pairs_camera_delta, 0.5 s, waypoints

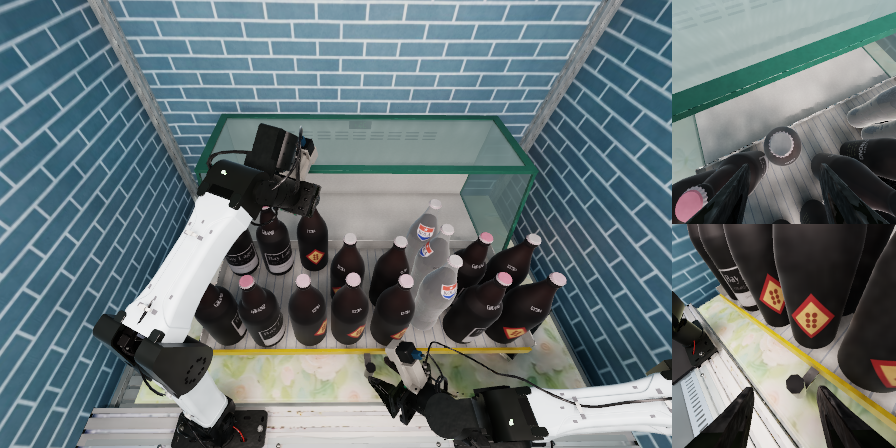R 96 314 601, -70 -12 70, 68 -40 62, 55. L -71 -62 640, 28 -2 96, 91 32 -25, 60. Camera 798, 1 -65 -76

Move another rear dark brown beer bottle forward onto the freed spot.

R: rotation rx=+0.1 ry=-0.1 rz=+0.0 grip=-1 | L: position x=+8 y=+15 z=+58 rotation rx=-6.0 ry=-2.3 rz=+1.2 grip=-1
